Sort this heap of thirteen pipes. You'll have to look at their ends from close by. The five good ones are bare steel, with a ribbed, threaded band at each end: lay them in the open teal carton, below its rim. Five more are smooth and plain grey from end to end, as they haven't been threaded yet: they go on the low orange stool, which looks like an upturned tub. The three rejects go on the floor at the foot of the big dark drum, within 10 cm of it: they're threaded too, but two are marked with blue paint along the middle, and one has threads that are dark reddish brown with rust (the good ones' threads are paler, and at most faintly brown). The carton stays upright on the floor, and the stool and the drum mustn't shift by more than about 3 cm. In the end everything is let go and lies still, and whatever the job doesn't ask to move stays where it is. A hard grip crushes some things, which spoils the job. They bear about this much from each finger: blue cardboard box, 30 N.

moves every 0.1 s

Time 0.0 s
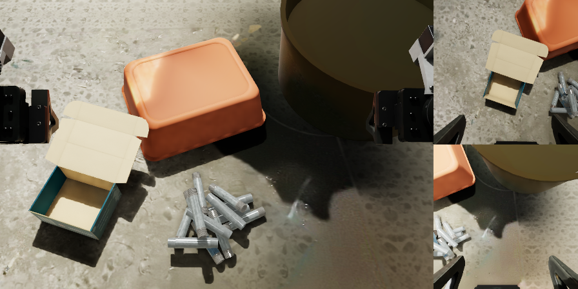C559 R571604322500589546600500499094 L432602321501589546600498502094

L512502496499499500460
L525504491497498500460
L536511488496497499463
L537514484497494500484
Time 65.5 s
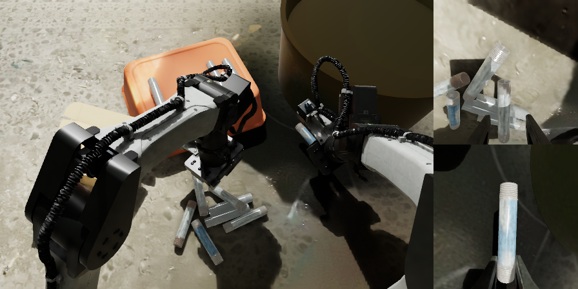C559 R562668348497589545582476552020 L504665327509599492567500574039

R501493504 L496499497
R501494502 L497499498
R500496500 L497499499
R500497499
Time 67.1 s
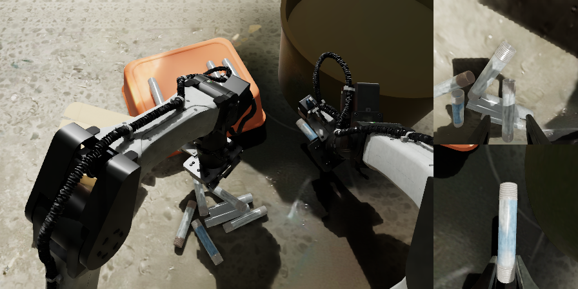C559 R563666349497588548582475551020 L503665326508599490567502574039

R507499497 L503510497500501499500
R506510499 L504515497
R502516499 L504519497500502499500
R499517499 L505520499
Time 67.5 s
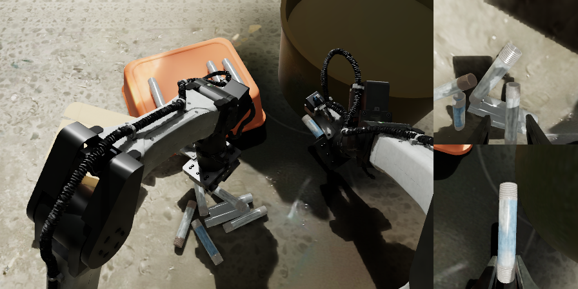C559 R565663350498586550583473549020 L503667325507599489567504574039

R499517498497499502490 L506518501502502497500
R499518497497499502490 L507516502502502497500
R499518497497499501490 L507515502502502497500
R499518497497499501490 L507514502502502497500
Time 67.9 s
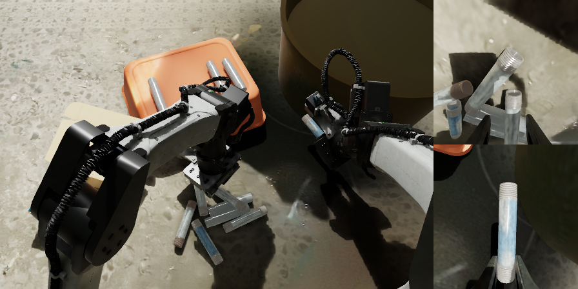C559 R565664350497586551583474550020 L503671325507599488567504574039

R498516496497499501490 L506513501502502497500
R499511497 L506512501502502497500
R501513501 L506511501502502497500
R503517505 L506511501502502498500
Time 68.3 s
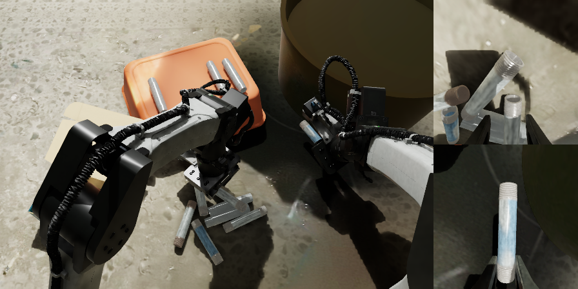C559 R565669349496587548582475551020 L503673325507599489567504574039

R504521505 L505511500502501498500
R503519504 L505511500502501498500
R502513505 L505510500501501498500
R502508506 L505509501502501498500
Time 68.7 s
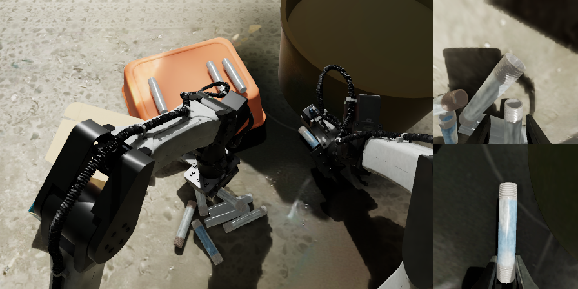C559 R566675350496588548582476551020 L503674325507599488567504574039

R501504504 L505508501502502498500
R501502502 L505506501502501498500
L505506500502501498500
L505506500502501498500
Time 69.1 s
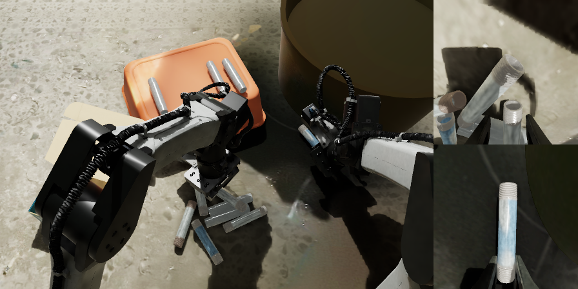C559 R566675351496587549582475551020 L503675325507599489567504574039

R500501499 L505506500501501498500
R500502498 L505504500
R500502498499500500514 L505502500501501498462
R500502498499500500513 L503501500501501499462
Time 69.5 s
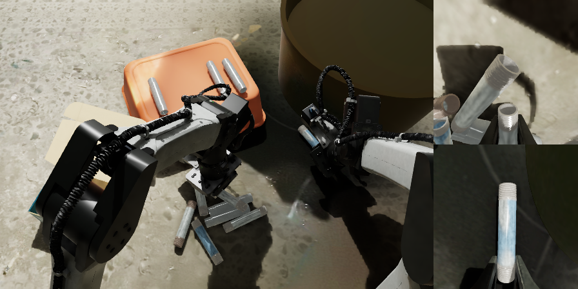C559 R566676351496587549582475551021 L504676326508599490568502574020

R500501499499500500511 L501501499500501499482
R500501498 L501501499500501500482
R500502498 L501501499500501500482
R500502498
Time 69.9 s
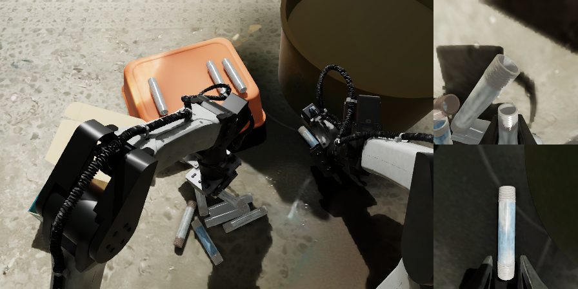C559 R566675351496587549582475551032 L504676326509599490568501573020

R497489500 L502487501501500499490
R494477501500499500500 L503474502
R488472492499499500507 L495462503502498501490
R482468484499500500507 L488449505503496503490
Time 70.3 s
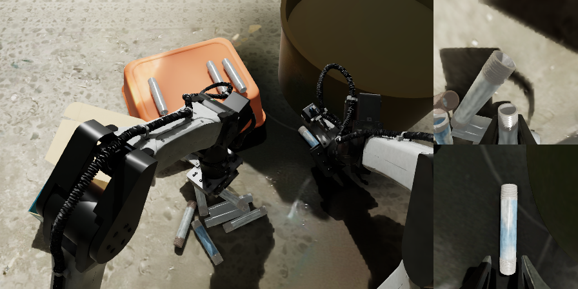C559 R566675350496588547582476551034 L504675326509599490568501573020

R479466477498501500500 L479441506504494504490
R471472472497501501500 L467439502504492506490
R467482466495502502500 L457441498504491507490
R465488462493503502500 L447446496503489509490
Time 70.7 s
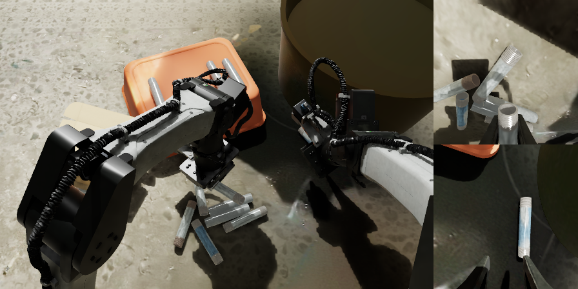C559 R556665344492587548581478554038 L500664325507599492566502575020

R475491470494504501500 L454457497502490508490
R476490472496505501500 L451464495501490508490
R475490470496505502500 L448468493501491508490
R468489466496505502500 L442467493502490509490
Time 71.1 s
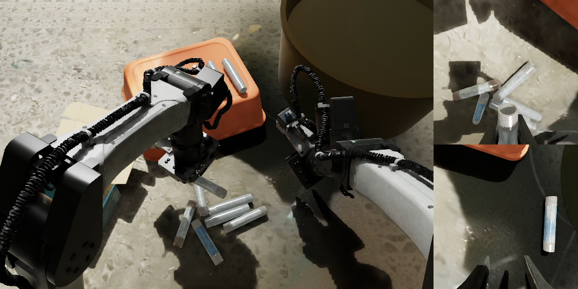C559 R548663338489588545582482555038 L491658325504600492562504579020

R478490474497505501500 L452468495503492508490
R478491474497505501500 L452470496504493507490
R477494472497506501500 L450474494504494507490
R469493467497505502500 L441475494504493508490
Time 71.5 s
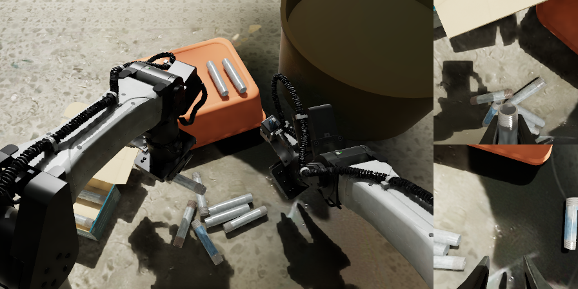C559 R537661330485589543582486556038 L479654324501600494555504584020

R478493474498505501500 L451475496504494507490
R481493475498506501500 L452476495504494507490
R480494474497506500500 L450479493504494508490
R473494468497505500500 L442480492504493508490
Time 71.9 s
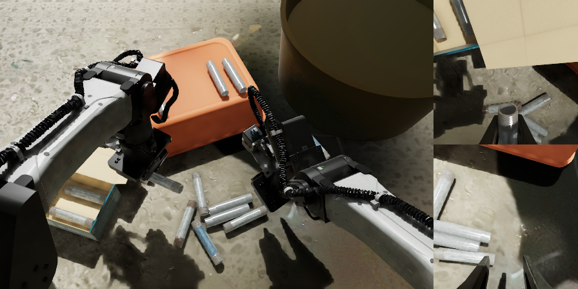C559 R527660323482589541582490557038 L467652324498600496549504587020

R480494473498505500500 L448480495504494508490
R483494474498507500500 L449481496505495508490
R482495473498507500500 L448484495505495508490
R475495469498506500500 L443485494505494509490
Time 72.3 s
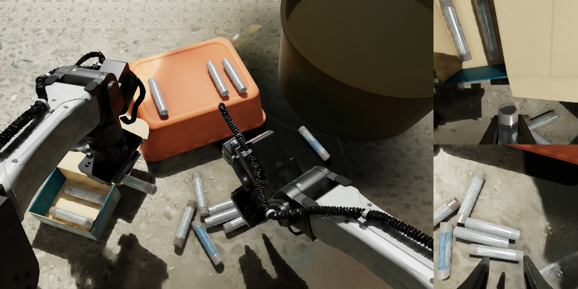C559 R517659316479590538582494557038 L454652322494600496544506590020

R482495475498506500500 L451484498506494508490
R484495477499507500500 L453485500508495508490
R482494478500508500500 L451489501509495508490
R475494475500506500500 L445491501509494508490
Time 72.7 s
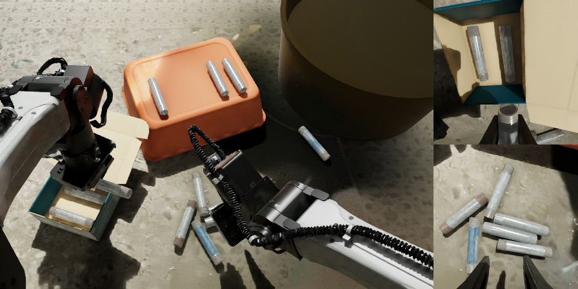C559 R508659307477591536582498558038 L442653320491600497538507592020

R481494481500506500500 L452489503509495508490
R485497487500508500500 L459492505509497508490
R486499490500508500500 L466495505509497508490
R485500491500507500500 L467496504509497507490
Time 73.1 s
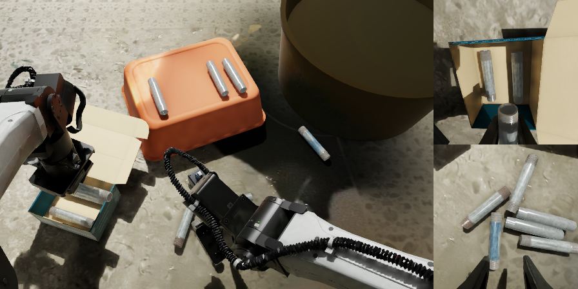C559 R503661301477592533583500556038 L433656319489599498535505593020

R486499493501506501500 L468494505509496507490
R488495498503506501500 L472490506509497507490
R491496502504505501500 L478490506508498507490
R493497505505504501500 L483490505507498506490
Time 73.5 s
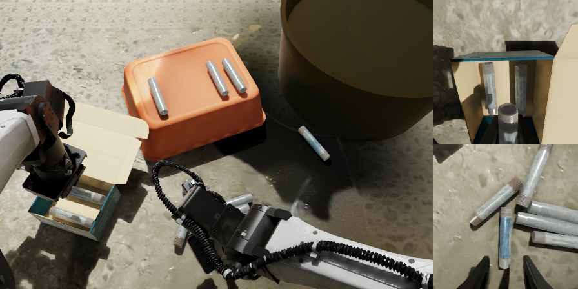C559 R500664297478593530584502555038 L429659319488599500534504594020

R494499508505504501500 L485491504506498506490
R495500507506503501500 L485492504506497506490
R497503506505502500500 L485493504506497506490
R499504504505502500500 L485493504506497506490
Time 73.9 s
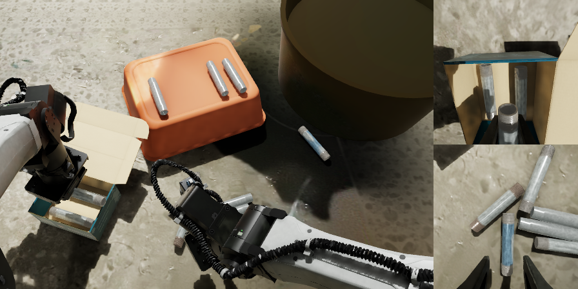C559 R498665298476592531584503554038 L429662319488599501534503594020

R501503503504502499500 L485491504505497506490
R501501502504502499500 L485488504505497506490
R501499503504502499500 L485487504505497506490
R501499502504502498500 L485487503504497506490
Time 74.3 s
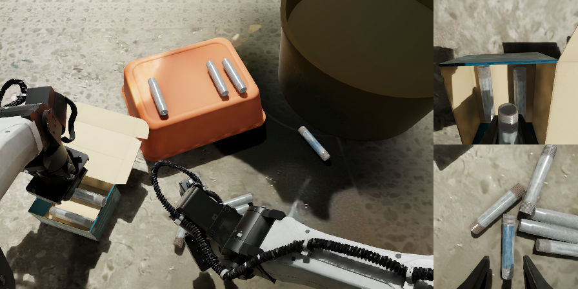C559 R497666299476592532584503554038 L429662320488599502534502594020

R502499502504502498500 L485487502504497506490
R502499502503502498500 L485487502504497505490
R502499502503502499500 L487487502504498505490
R502499501 L491488503504499503490
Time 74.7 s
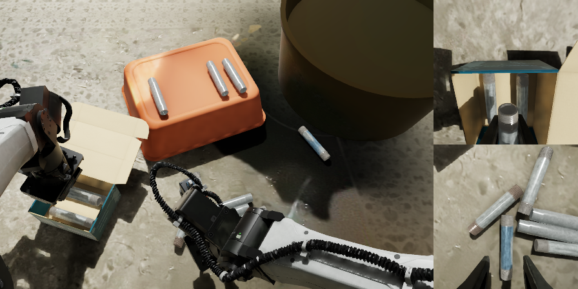C559 R498666299477591534585501553038 L426661319484599504532502595020

L496491503503500502490
L498495503
L500497502
L500498502
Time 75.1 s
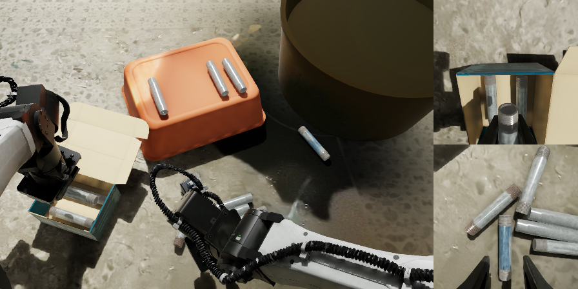C559 R498666299478591535585500552038 L425660320482598505532501595020

L500498502
L500498502
L500498502
hold
hold
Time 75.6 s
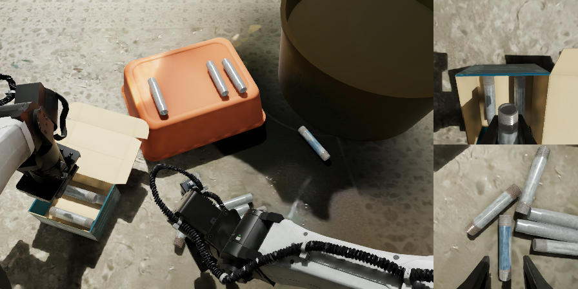C559 R498666299478591535585500552038 L425659320482598506532500595020

hold
hold
hold
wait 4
R499508499 L497509498499499500490
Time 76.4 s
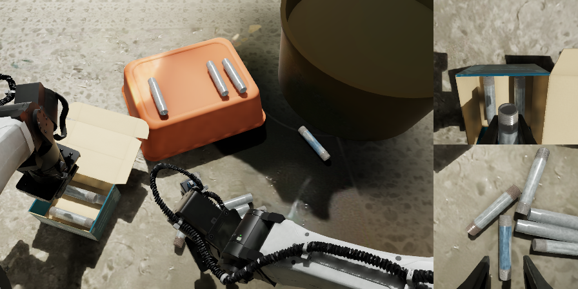C559 R498665299478591535585500552038 L425659320482598506532500595020

R498515498500500499500 L493517496
R498521499 L494530496
R498525501 L497543496
R499525504 L500544498
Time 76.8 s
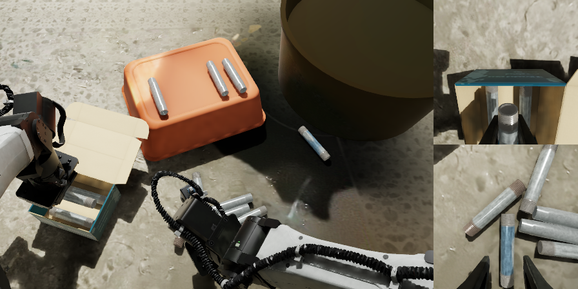C559 R498669298477591535585501553038 L423663319482598506531500595020

R499522504 L500541501
R498517505 L500533502
R499515504 L500528501
R500515503 L501525499
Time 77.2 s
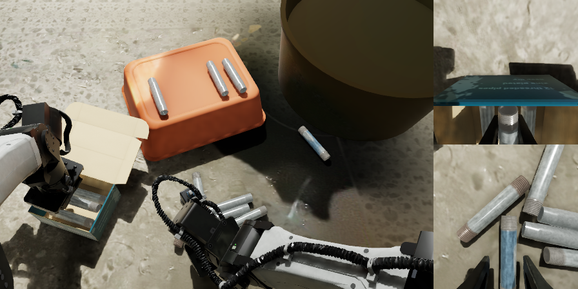C559 R497674299477590536585501553038 L423671320482598507531499595020

R501514503 L501525497
R501512503 L501522496
R502510502 L501519495497500500490
R503508502 L501517494497500500490
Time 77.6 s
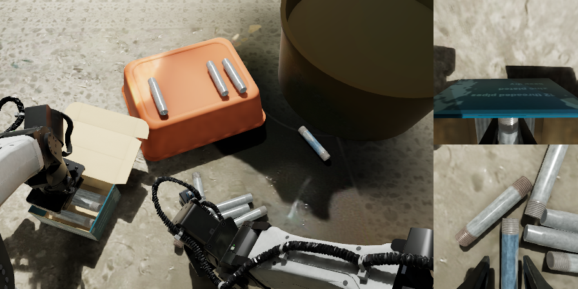C559 R496675299476590536585501553038 L423673321482598508531498595020

R504508501500502497500 L502516493496500500490
R504509501499502497500 L502516492496500500490
R504509501499502497500 L502516492496499500490
R504507501499501497462 L502514493496500500514
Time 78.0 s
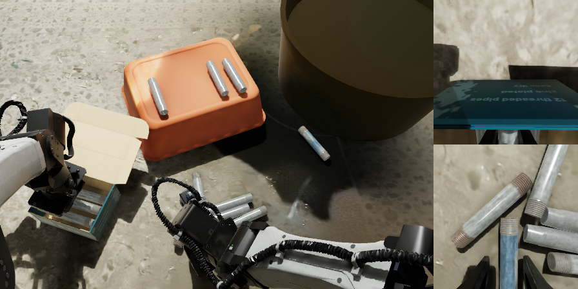C559 R497677299478591536585500552029 L423675319482598506531500595020

R503504501500501498462 L501508497498499500508
R501501501500501499481 L500502500500499501506
R501501501500500499481 L500502498
R501501501500500499481 L500501498
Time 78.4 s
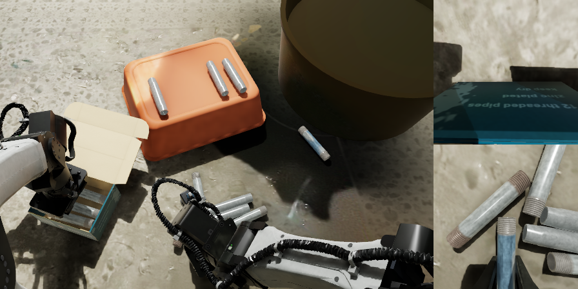C559 R497677299478591536585500552020 L423676319482598505531501595027

hold
hold
R499488501501500500490 L500489502
R497476502 L499478505501500500500
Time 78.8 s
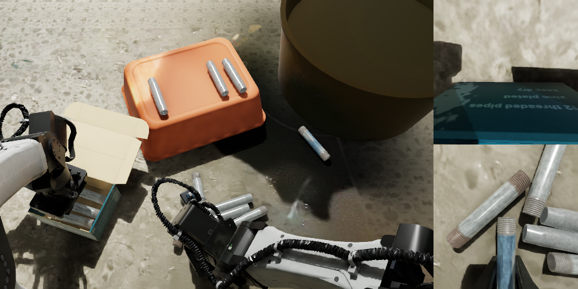C559 R497677299479591536586500552020 L422676319481598505530501595027

R509464506502497500490 L500460504
R521452510502494501490 L500444502
R532457512503492501490 L508440500501506499512
R539469512502491499490 L517444495500511498512
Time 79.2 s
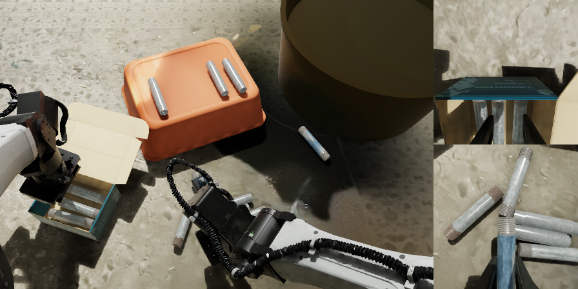C559 R503668303479590539586498552020 L422666323481598508530498595032

R540484506500488496490 L525453490497515497507
R532494498498487496490 L524465489496515497500
R531494499499487496490 L526469490496515497500
R530490504500486498490 L530471492497516497500
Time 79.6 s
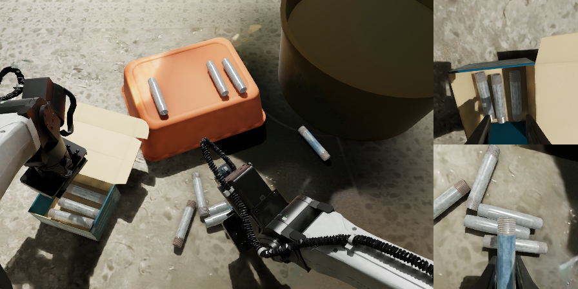C559 R517665308483590539583492556020 L428657322482598507542501591039

R534487510502487499490 L535469494498517497500
R526487507502487500490 L530471495500514497500
R524489505502486500490 L530475495500514497500
R525490506502485500490 L533478495499514497500
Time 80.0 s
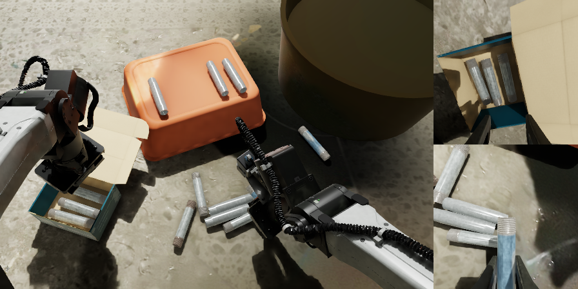C559 R529663315485590541580487559020 L437653323483598508554503584039

R531488510503485500490 L538479496499516497500
R523488507503486501490 L532480497500514497500
R520487507504485501490 L532484496499514497500
R520485510505484501490 L534487496499514497500
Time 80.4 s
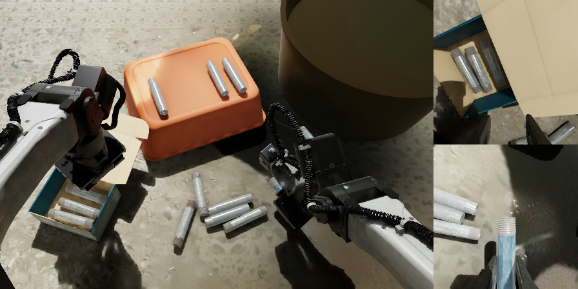C559 R541663319486590541576483563020 L447650324484598511565502576039

R527484514506485501490 L541487497499516497500
R519483513505485502490 L534489497499514497500
R518483516505484502490 L533492498498513497500
R519483518506484502490 L534496498497514498500
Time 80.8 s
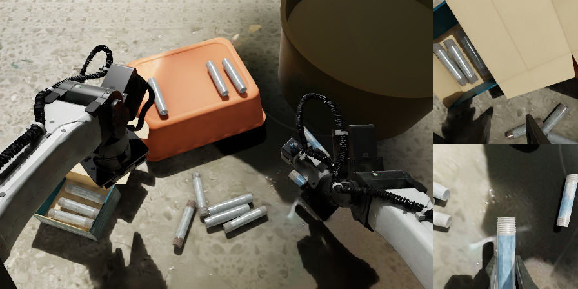C559 R552663323486590541572480567020 L457649325486598514574501567039

R526484520506485502490 L541497499497516498500
R519484517506486502490 L535496498498514498500
R518483518507485502490 L533497499498514497500
R520484519507484502490 L534499501499515497500
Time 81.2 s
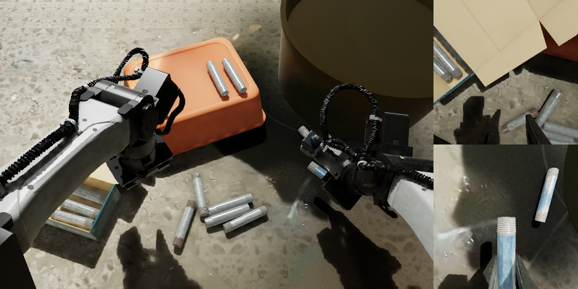C559 R563662328486590542567477571020 L467651325487598514582503557039

R527484521507485502490 L541501503499517497500
R519485518507487502490 L537500503500515497500
R518485517507486502490 L537501505501515496500
R520486518507486502490 L538503507502515496500
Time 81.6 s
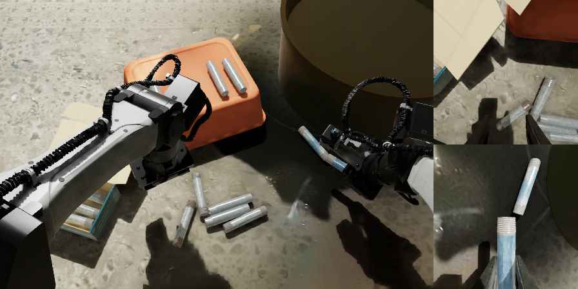C559 R574662333486589543561474575020 L476654325488598513589505545039

R528486522508486502490 L543505508502517496500
R520486518507488502490 L538504508502514496500
R514489516507487502490 L532505509503513496500
R508492516506487502490 L526505510503512496500
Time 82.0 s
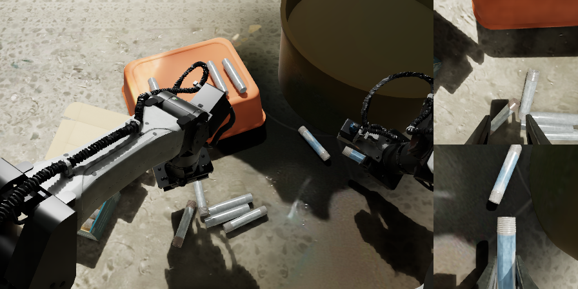C559 R584663339486589544555470578020 L485658326489598515594505534039

R509493516506488502490 L525506510503512496500
R508493515506490502490 L523506509503511497500
R505490513507491503490 L520505507502510497500
R501490513507492504490 L515504506502508497500
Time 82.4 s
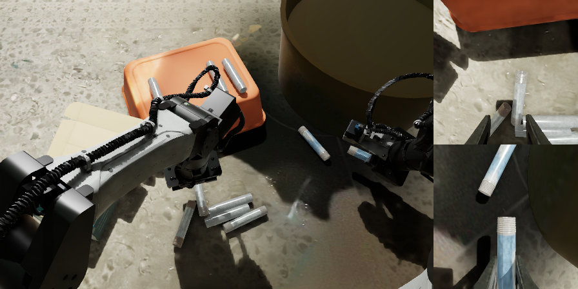C559 R588666341485589543550470581020 L489661327491598517596504527039

R498491512507494504490 L511505504501506498500
R496492512507495504490 L509506503501505498500
R497492513507496504490 L507508500500504498500
R497494513507496504490 L506510499500504499500
